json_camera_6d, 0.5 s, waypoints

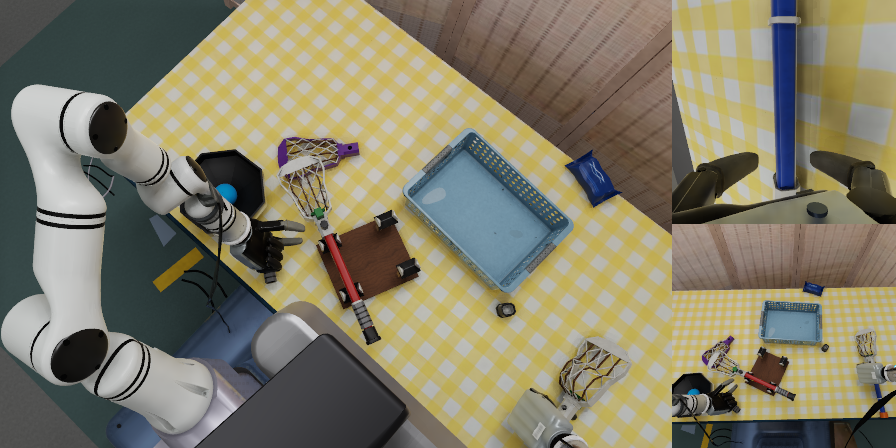R 395 397 992, 50 51 70, -60 -38 71, 38, tips -10 70 129, -9 131 136, -15 89 80, -33 88 75, -52 93 72. L -71 21 1019, 96 -13 24, -16 44 88, 43, tips -7 69 130, -5 134 138, 5 90 80, 22 91 75, 41 97 72. Camera 1110, 0 -23 -97
{"right": {"position": [0.395, 0.397, 0.992], "rotation": [-0.623, 0.774, -0.115, -0.598, -0.376, 0.708], "gripper": 0.038, "thumb": [-0.010, 0.070, 0.129], "index": [-0.009, 0.131, 0.136], "middle": [-0.015, 0.089, 0.080], "ring": [-0.033, 0.088, 0.075], "little": [-0.052, 0.093, 0.072]}, "left": {"position": [-0.071, 0.021, 1.019], "rotation": [0.220, 0.889, -0.401, -0.162, 0.439, 0.884], "gripper": 0.043, "thumb": [-0.007, 0.069, 0.130], "index": [-0.005, 0.134, 0.138], "middle": [0.005, 0.090, 0.080], "ring": [0.022, 0.091, 0.075], "little": [0.041, 0.097, 0.072]}}

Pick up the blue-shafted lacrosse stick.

{"right": {"position": [0.411, 0.416, 1.016], "rotation": [-0.616, 0.778, -0.123, -0.596, -0.358, 0.718], "gripper": 0.044, "thumb": [-0.010, 0.071, 0.129], "index": [-0.009, 0.131, 0.136], "middle": [-0.015, 0.089, 0.080], "ring": [-0.033, 0.088, 0.075], "little": [-0.052, 0.093, 0.072]}, "left": {"position": [-0.071, 0.021, 1.020], "rotation": [0.219, 0.889, -0.401, -0.162, 0.439, 0.884], "gripper": 0.050, "thumb": [-0.007, 0.069, 0.130], "index": [-0.005, 0.134, 0.138], "middle": [0.005, 0.090, 0.080], "ring": [0.022, 0.091, 0.075], "little": [0.041, 0.097, 0.072]}}
